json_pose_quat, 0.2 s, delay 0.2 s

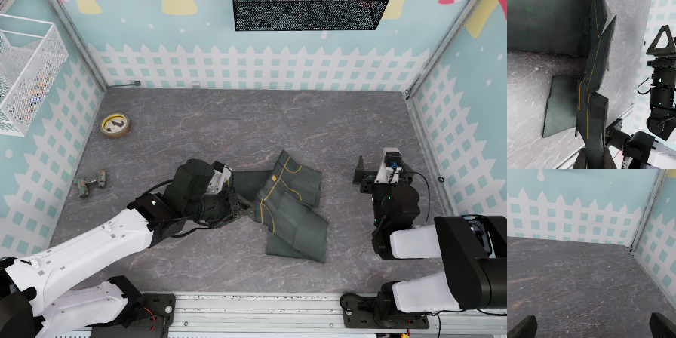R 363 -324 127, 98 -14 -12, -12 -98 16, 94. L 213 28 141, 21 -79 -58, 10 -57 81, 11. Camera -43 23 781, 50 -1 -87, 1 -100 1
{"right": {"position": [0.363, -0.324, 0.127], "rotation": [0.102, 0.747, 0.006, 0.657], "gripper": 0.094}, "left": {"position": [0.213, 0.028, 0.141], "rotation": [0.453, 0.884, 0.093, 0.072], "gripper": 0.011}}

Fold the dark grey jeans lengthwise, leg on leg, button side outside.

{"left": {"position": [0.198, 0.077, 0.092], "rotation": [0.428, 0.900, 0.028, 0.077], "gripper": 0.000}}
